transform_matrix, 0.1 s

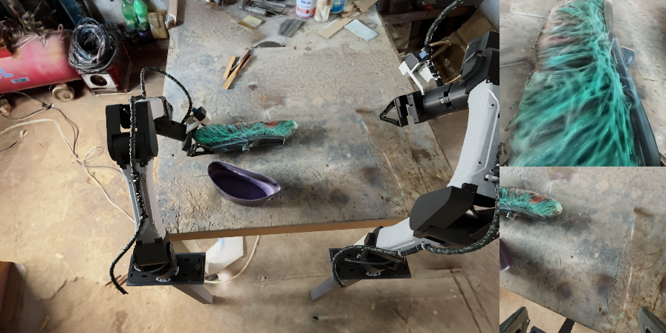R 286 -316 300, 45 31 -84, 37 -92 -14, 92. L 410 175 21, -3 -86 -50, -98 -8 19, 93. Camera -160 45 839, 50 0 -87, -3 -100 -1
right matrix: 0.814 0.368 0.450 0.286 0.246 -0.919 0.307 -0.316 0.527 -0.140 -0.839 0.300; gripper: 0.092
left matrix: 0.207 -0.978 -0.027 0.410 -0.496 -0.081 -0.864 0.175 0.843 0.192 -0.502 0.021; gripper: 0.093

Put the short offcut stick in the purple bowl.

right matrix: 0.814 0.367 0.450 0.286 0.246 -0.920 0.306 -0.316 0.526 -0.139 -0.839 0.300; gripper: 0.093
left matrix: 0.208 -0.978 -0.022 0.409 -0.490 -0.085 -0.867 0.174 0.846 0.191 -0.497 0.020
